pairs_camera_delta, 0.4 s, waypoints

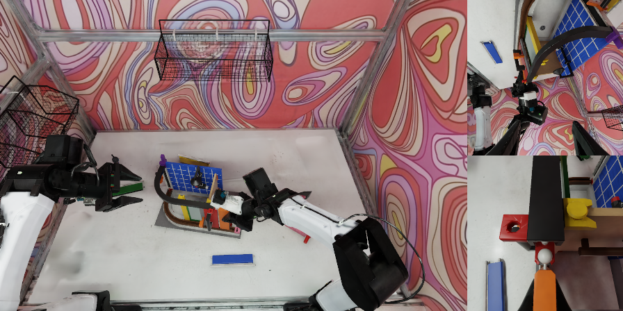R -24 194 825, -70 36 62, 15 -77 62, 11. L -251 87 679, 66 17 73, -18 -91 38, 51. Camera 872, 0 -64 -77

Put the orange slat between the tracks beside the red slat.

R: position x=-14 y=-3 z=+3 rotation rx=+0.3 ry=+0.3 rz=+0.0 grip=-1 | L: position x=+0 y=+0 z=+0 rotation rx=-0.1 ry=-0.1 rz=-0.1 grip=-1
